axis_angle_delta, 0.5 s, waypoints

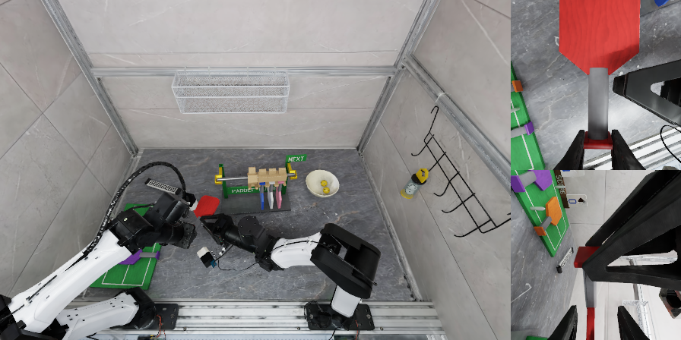R 236 119 185, 43 89 -11, 3 10 99, 39. L 198 163 186, 37 -23 -90, -33 -94 10, 25. Camera -128 -44 890, 64 0 -77, 0 -100 0

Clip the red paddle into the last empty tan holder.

right position: 0.7 1.8 -0.8; rotation: -0.36 -0.41 -0.84 0.2; gripper: 4.0
left position: 0.0 0.0 0.1; rotation: -0.16 -0.16 -0.97 0.6; gripper: 0.0
